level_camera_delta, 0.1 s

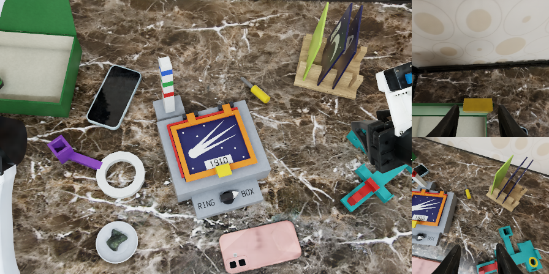R 283 611 298, -28 67 69, 92 -1 38, 43. L -275 605 619, 4 71 70, 100 1 -6, 47. Camera 850, 3 92 40, 100 -4 0

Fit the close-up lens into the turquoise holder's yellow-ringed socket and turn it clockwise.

R500500500500500500501 L501499501500501499501
